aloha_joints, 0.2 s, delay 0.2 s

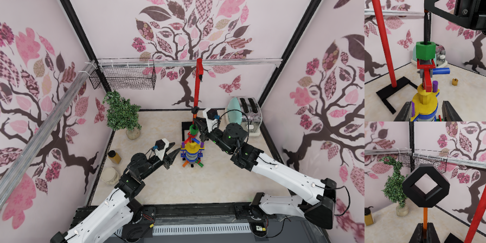R joints 49 70 63 7 8 -2, 292 -7 405, 76 65 1, 65 -76 3, 3. L joints -36 39 28 9 14 0, 222 91 297, 64 -77 -3, -77 -64 -1, 34. Camera -127 63 894, 65 -1 -76, -3 -100 -1
[-0.637, 0.687, 0.495, 0.164, 0.247, 0.002, 0.39, 0.861, 1.230, 1.094, 0.129, 0.139, -0.028, 0.04]

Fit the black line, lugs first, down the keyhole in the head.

[-0.637, 0.687, 0.495, 0.164, 0.247, 0.002, 0.40, 1.058, 1.316, 1.153, 0.163, 0.733, -0.016, 0.00]
